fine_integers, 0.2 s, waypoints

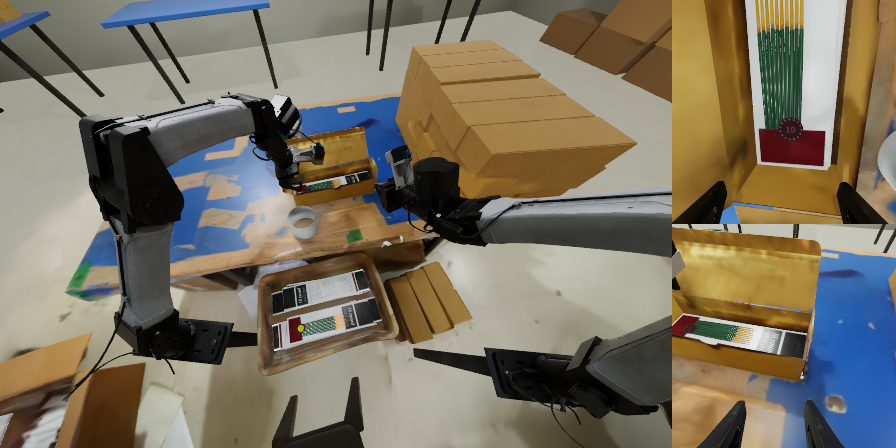R 413 -70 129, 79 45 -43, 50 -87 0, 43. L 466 201 85, 18 -14 -97, -95 -28 -14, 81. Camera 31 17 528, 52 8 -85, 8 -100 -4
41272,-7042,12905,-23600,-6300,-14983,4302,46621,20054,8490,24880,-18775,3670,8065

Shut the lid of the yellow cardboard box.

41252,-7058,12876,-23679,-6186,-15056,4258,46614,19517,13777,24496,-18617,5193,8308
